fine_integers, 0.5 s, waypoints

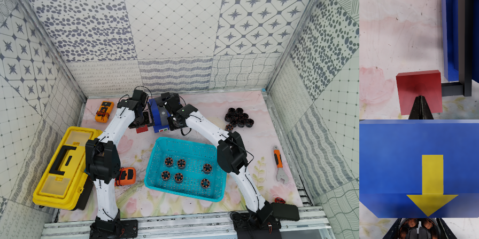R 468 13 92, 41 10 -91, 22 -98 -1, 43. L 466 199 114, 29 5 -96, 14 -99 -1, 2. Camera -108 22 995, 56 -2 -83, -6 -100 -1
46810,1253,9208,-29954,-3293,-6648,4300,46554,19921,11439,-30709,-2134,-4645,210

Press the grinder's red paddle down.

47040,720,8293,-30056,-3324,-6517,3170,46616,19831,10396,-30705,-2129,-4643,192
